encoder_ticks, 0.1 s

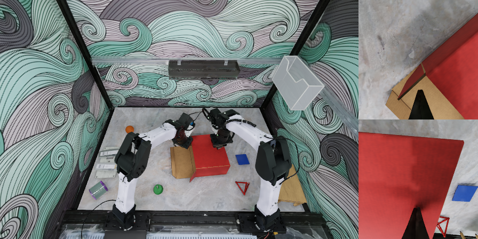R joints 26 113 95 -72 0 16, 337 -140 118, 1 0 -100, 17 -99 0, 0. L joints -35 116 88 -41 0 0, 382 39 79, 28 -21 -94, -57 -82 1, 0. Camera -122 68 884, 65 1 -76, 1 -100 0
2342,3334,3129,1228,2048,2225,0,1651,3369,3045,1580,2047,2045,0

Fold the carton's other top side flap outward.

2342,3329,3114,1235,2046,2226,0,1653,3375,3052,1580,2043,2047,0
